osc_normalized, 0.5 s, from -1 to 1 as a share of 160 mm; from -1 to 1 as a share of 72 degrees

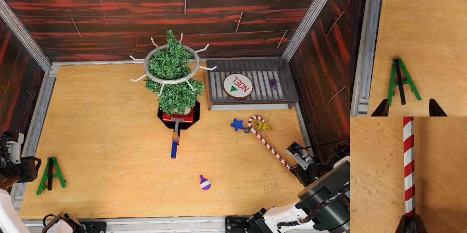R 198 -485 31, 31 25 -92, 59 -81 -2, 10. L 199 413 207, 57 5 -82, 7 -100 0, 42. Camera -20 -46 924, 46 0 -89, -2 -100 -2

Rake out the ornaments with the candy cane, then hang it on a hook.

[0.001, -0.006, -0.002, 0.000, -0.001, -0.002, 1.00, 0.000, 0.000, 0.000, 0.000, 0.000, 0.000, 0.09]
